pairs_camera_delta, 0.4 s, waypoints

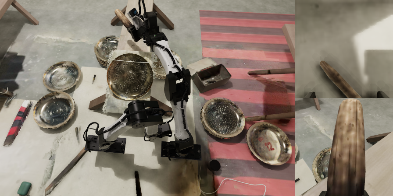R -87 -377 951, -64 -44 63, 72 -64 28, 33. L 53 197 1128, 12 2 99, 96 23 -12, 62. Camera 1106, 2 -46 -89

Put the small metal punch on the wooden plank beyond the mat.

R: position x=+0 y=+0 z=+0 rotation rx=+0.1 ry=-0.1 rz=+0.0 grip=-33 | L: position x=+0 y=-6 z=+6 rotation rx=+2.8 ry=-1.4 rz=-0.4 grip=+1
